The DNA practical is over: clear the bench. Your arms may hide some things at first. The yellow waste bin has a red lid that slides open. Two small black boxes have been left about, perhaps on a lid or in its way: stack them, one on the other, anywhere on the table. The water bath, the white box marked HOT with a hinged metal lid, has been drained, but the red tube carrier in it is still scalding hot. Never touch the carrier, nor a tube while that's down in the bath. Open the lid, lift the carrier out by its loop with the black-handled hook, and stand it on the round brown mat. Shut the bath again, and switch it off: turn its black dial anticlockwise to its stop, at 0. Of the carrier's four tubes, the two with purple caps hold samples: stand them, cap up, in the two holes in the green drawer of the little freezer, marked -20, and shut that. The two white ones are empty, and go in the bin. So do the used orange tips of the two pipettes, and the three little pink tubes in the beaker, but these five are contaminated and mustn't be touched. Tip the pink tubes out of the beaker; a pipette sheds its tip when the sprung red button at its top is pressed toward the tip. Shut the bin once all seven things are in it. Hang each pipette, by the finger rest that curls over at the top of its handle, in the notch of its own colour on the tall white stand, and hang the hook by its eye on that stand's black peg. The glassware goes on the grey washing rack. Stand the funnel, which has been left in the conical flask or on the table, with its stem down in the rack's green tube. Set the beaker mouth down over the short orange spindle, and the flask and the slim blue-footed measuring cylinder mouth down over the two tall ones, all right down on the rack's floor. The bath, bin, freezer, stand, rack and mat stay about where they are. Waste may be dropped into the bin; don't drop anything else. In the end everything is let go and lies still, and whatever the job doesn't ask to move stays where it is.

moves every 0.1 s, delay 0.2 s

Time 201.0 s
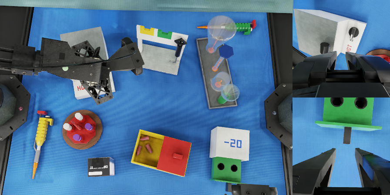C574 R553681239505587549600496497023 L460668320482593532460464584016

R470492510496486499510 L476477514499494488500
R465493513496486500510 L475477514500495488500
R464495514497487500506 L476478514500496488500
R462495516497486500500 L476478513500496488500
R460494517497485500500 L476477513500496488500
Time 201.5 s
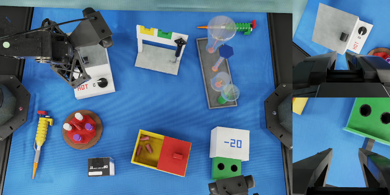C574 R543679242497589546597492522032 L450654325501595530446475581016

R462494516497486501500 L477479513500496489500
R462493517497486501500 L477480512500496489500
R461493517497484501500 L476479511500496489500
R463493517497486501500 L478480510501496489500
R461493518497486501500 L487491507500497495500
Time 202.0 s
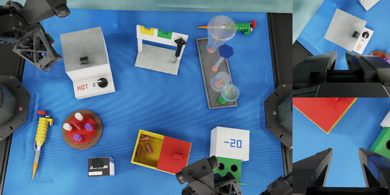C574 R529678249490591541589490544032 L440642330520593531438487577016

R459492518497484501500 L497501504
R464493516497486501500 L502507502
R463495517497486501500 L503508502
R461496518498484501500 L503508502499500503500
R465497515498486502500 L503508502499500503500
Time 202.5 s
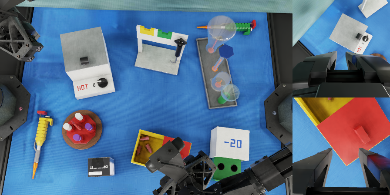C574 R515676257482592534576491565032 L435636331528590533434493575016

R464499516498486501500 L502506502
R462500516497484501500 L501505502
R466500516497487501500 L500502501
R464500518497487502500
R461500517497484502500
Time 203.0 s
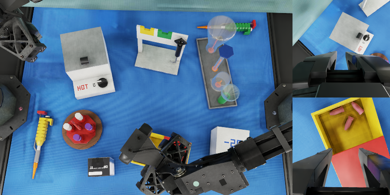C574 R502674264475593525557493582032 L435638332526591532434492575016

R465500515498487503500
R465500517498487504500
R462500518498484504500
R467500516497487504500
R465500519497487504500
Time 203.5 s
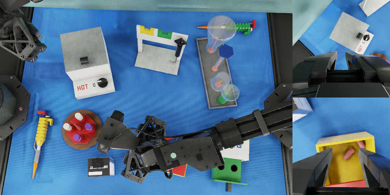C574 R489674271469594516537496593032 L435638332525591532434492575016

R462499519497484505500
R469499515498488505500
R468499518498488507500
R466499517498485507500
R472499514498488506500
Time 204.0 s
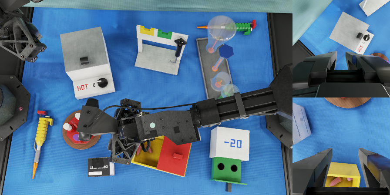C574 R477675278463593506515499599032 L435638332525591532434492575016

R474501515498490506500
R475502511498488506500
R475503510498488506500
R482501508498493505500
R485502505498495505500
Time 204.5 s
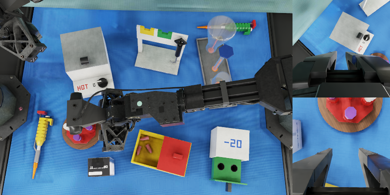C574 R468677284457590496492501600032 L435638332525591532434492575016

R486503502499494504500
R486504502499494504500
R487504503499495504500
R488502503499496504500
R488502503499496504500
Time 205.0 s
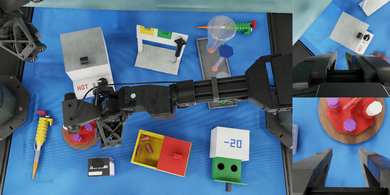C574 R464680285456589490481501598032 L435638332525591532434492575016

R488502503499495504500
R489500503499497504500
R491498504499500503500
R493496503499501503500
R493495503499501503500
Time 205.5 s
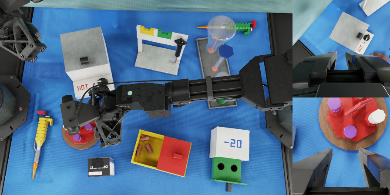C574 R463682285455588487474501596032 L435638332525591532434492575016

R493495503499501503500
R494496503499501503500
R495497503
R497499502
hold
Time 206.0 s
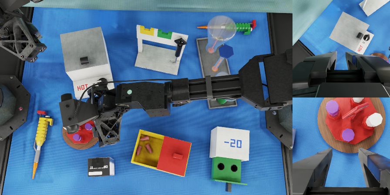C574 R461681285453587487474501597032 L435638332525591532434492575016

hold
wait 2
R497505498
R493511497
R492514497
R493513496
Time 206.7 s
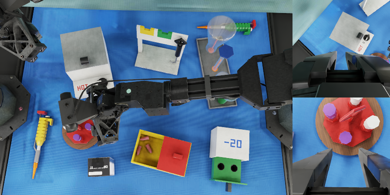C574 R460682286452587487475501597032 L435638332525591532434492575016

R494509496
R496505495
R497504495
R497505496
R496507495
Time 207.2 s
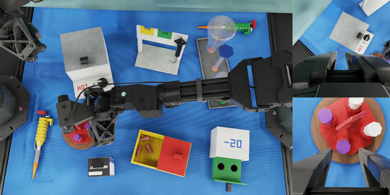C574 R457687286452587487475501597032 L435638332525591532434492575016

R496506495
R497505496
R498502496
R499500496
R500500496
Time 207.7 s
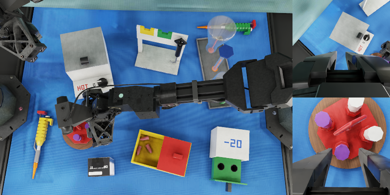C574 R456690286452587487475501597032 L435638332525591532434492575016

R500499496
R500499496
R501500496
R501500496
R500500497
R500500498
hold
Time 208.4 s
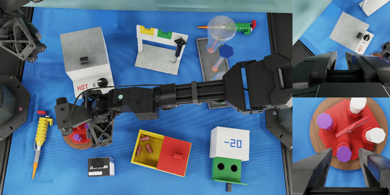C574 R456690285452587487475501597032 L435638332525591532434492575016

hold
hold
R500500501500500500467
R500500500500500500467
R500500501500500500481
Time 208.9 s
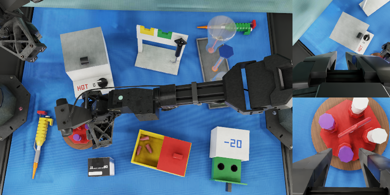C574 R456690285452587487475501597026 L435638332525591532434492575016

R500500500500500500484
R500500500500500500484
R500500500500500500484
R499500501499500497490
R499500500499500494490
R500497501499500495490
R500493501500500497490
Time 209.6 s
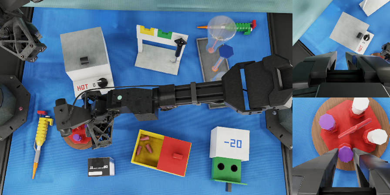C574 R456690284454588486474502597017 L435638332525591532434492575016

R500488502
R500485502
R500484502
R499480502
R499477502
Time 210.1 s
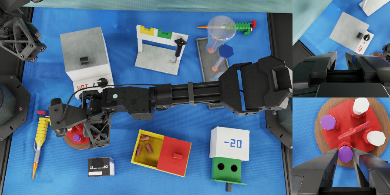C574 R456687284458590486474503596017 L435638332525591532434492575016

R499475502
R499477502
R498480502
R498482502
R498482502500501503490
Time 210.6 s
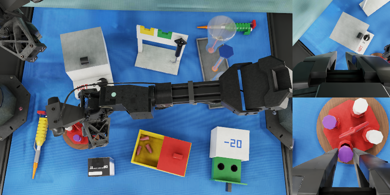C574 R456685284460590486474504596017 L435638332525591532434492575016

R498482502500501503490
R498482502500501503490
R498486501
R499492501
R500497501
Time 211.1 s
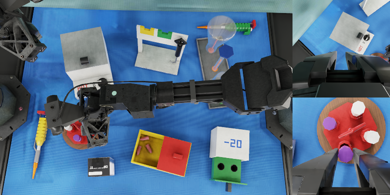C574 R455681284458590486475503597017 L435638332525591532434492575016

R500498501
hold
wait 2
R505489500499499500490
R510477500500497500490
R522474496500492500490
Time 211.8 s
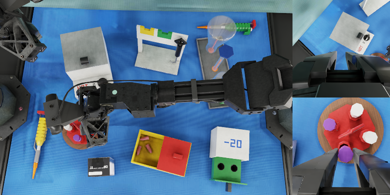C574 R455679284457589486475503597017 L435638332525591532434492575016

R533480494500488498490
R533486493500489498490
R536494491500489497490
R540501489500488496490
R542504487499487496490
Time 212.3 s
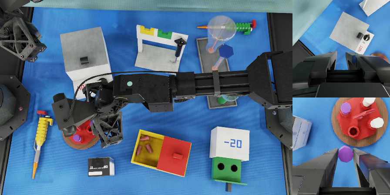C574 R465668282459589481462502592017 L435638332525591532434492575016

R530506489499491496490
R531506489499491496490
R537507488500490496490
R543505486500488496490
R532506488499491497490
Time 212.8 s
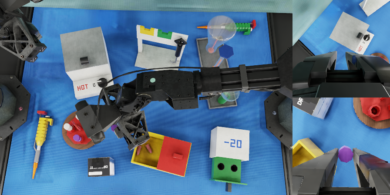C574 R480666279465590475449504586017 L435638332525591532434492575016

R532508487499490497490
R537508487499489497490
R543506486499488497490
R532508488499491497490
R533510487499491497490
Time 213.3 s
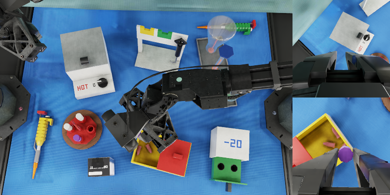C574 R495664275469590470436504577017 L435638332525591532434492575016

R538511487500489497490
R544510486500488497490
R533511488499491497490
R533514489499491497490
R538515488499490497490
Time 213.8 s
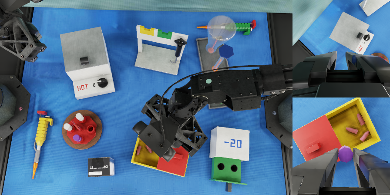C574 R509662271473590465425503567017 L435638332525591532434492575016

R543515486499488497490
R533515488499491496490
R533517488499491496490
R538519487499489496490
R544518485498488497490
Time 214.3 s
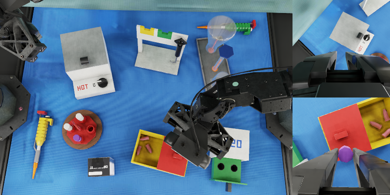C574 R523662267476589461417502556017 L435638332525591532434492575016

R533517487499491496490
R533517487498491496490
R538519486498490496490
R544519484498488497490
R533517487498491496490
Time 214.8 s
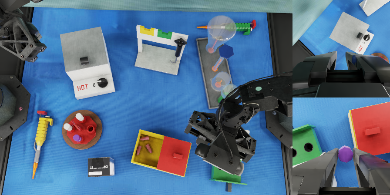C574 R537664263480588456410501543017 L435638332525591532434492575016

R533521488498491496490
R537524488498490496490
R542525486498488496490
R533522488499491495490
R527526492500492495490
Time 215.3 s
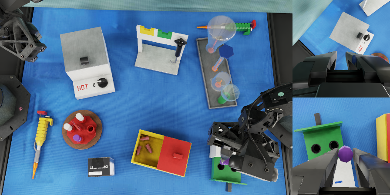C574 R551666258484586451404499529017 L435638332525591532434492575016

R523529495501493495490
R522530496501493495490
R520528496501494495490
R517524497501495494490
R513522498501497494490
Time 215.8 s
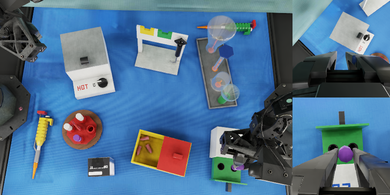C574 R559672255488585449402497519017 L435638332525591532434492575016

R511522498501498494490
R509524499501498494490
R509524499501498493490
R510525500502499493490
R510525500502499493490
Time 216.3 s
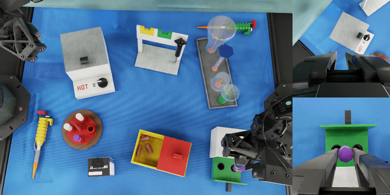C574 R561675255488585449401495515017 L435638332525591532434492575016

R510522499502499493490
R510519499501499492490
R511517499501499492490
R510516500501499493490
R510516500501499493490
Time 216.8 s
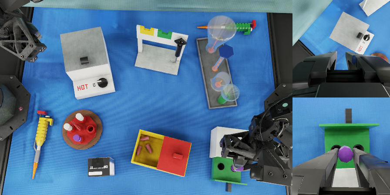C574 R561678255488585449401495515017 L435638332525591532434492575016

R510516500501499493490
R507511500501499495490
R505507500501499497490
R504504499
R502502500
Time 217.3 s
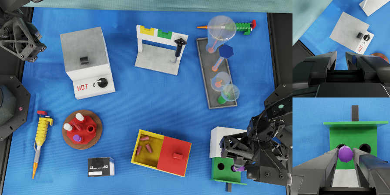C574 R562681255492586450401500515017 L435638332525591532434492575016

hold
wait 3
R500503501504500499490
R499504501507500498490
R498502500505500499490
R496499499
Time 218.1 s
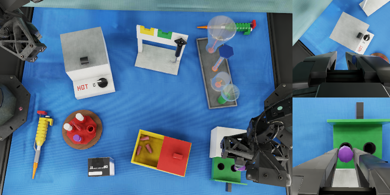C574 R564683255495588452401503514017 L435638332525591532434492575016

R494497499
R495496498
R495496498
R494496498
R495497499
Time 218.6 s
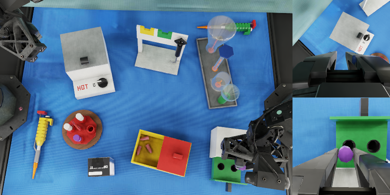C574 R564684256497589455401504514017 L435638332525591532434492575016

R498498499
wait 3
R499501500
R499504500
R500506500
R501507500
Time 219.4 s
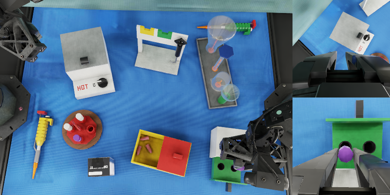C574 R563683255495589455401502514017 L435638332525591532434492575016

R502509500
R504511501
R505513501
R505512502
R505510503
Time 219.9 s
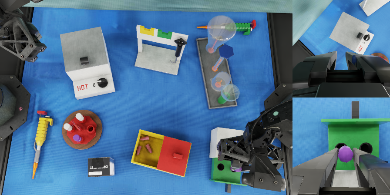C574 R562685254494589454401501514017 L435638332525591532434492575016

R505506503
R505505503
R504505503
R504505503
R504503502
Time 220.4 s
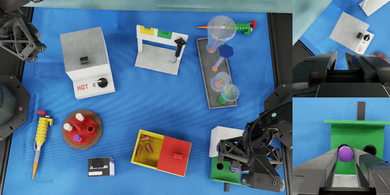C574 R562686254495589455401501514017 L435638332525591532434492575016

R503502502
R502502502
R502501501
hold
hold
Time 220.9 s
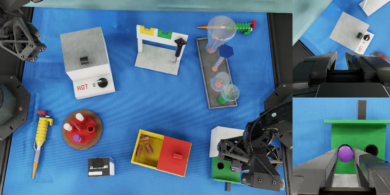C574 R563687255495589455401502514017 L435638332525591532434492575016

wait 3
R500500500500500501514
R499500500500500501510
R499500500500500501507
R498499499
R498499499
hold
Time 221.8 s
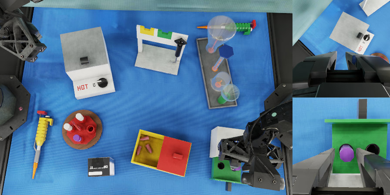C574 R563688255496589455401502514026 L435638332525591532434492575016

R500490504 L504509489500500499500
R500481509 L507518477501499498500
R500480510 L508518476
R497478510501501504500 L507519474502501499517
R496476510503501507500 L506522474502500499517
